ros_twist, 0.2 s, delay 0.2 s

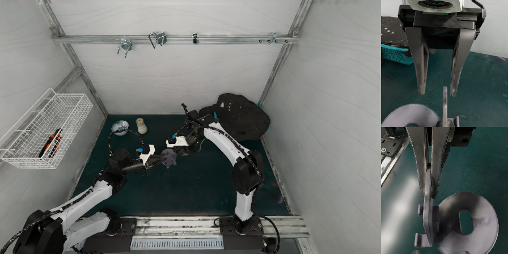R 271 7 223, -23 69 -69, 94 33 2, 32. L 240 64 233, 35 -93 -12, -94 -35 3, 4. Camera -129 -54 883, 65 -1 -76, -1 -100 0

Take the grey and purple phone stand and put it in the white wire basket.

right_twist: {linear: {x: -0.002, y: -0.130, z: 0.010}, angular: {x: 0.00, y: 0.00, z: -0.31}}
right_gripper: {position: 0.033}
left_twist: {linear: {x: 0.032, y: 0.105, z: 0.065}, angular: {x: -0.05, y: 0.09, z: 0.24}}
left_gripper: {position: 0.000}
